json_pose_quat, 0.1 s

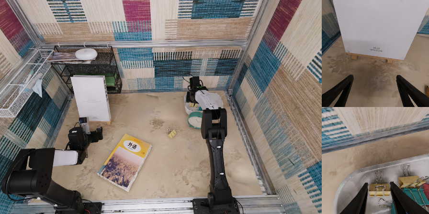R 619 -300 46, 52 -12 -84, -22 -98 0, 46. L 391 314 81, 88 3 -47, 6 -100 4, 89. Camera -120 -75 884, 63 0 -77, -3 -100 -2
{"right": {"position": [0.619, -0.300, 0.046], "rotation": [0.032, 0.955, -0.104, 0.278], "gripper": 0.046}, "left": {"position": [0.391, 0.314, 0.081], "rotation": [0.003, 0.855, 0.038, 0.517], "gripper": 0.089}}

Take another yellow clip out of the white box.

{"right": {"position": [0.623, -0.302, 0.050], "rotation": [0.032, 0.952, -0.112, 0.283]}}
